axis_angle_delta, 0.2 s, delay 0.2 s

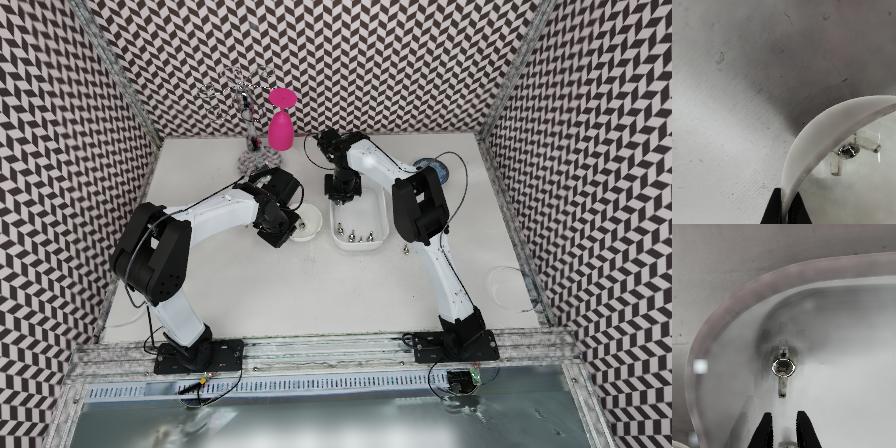R 422 -47 48, 8 7 -99, -1 -100 -8, 17. L 298 102 68, 20 -19 -96, 73 -63 27, 6. Camera -184 -2 891, 53 -3 -85, -4 -100 1

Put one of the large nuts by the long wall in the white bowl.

right position: 0.4 0.1 -1.5; rotation: 0.34 -0.56 -0.75 0.7; gripper: 1.7
left position: 0.0 0.0 0.0; gripper: 0.0
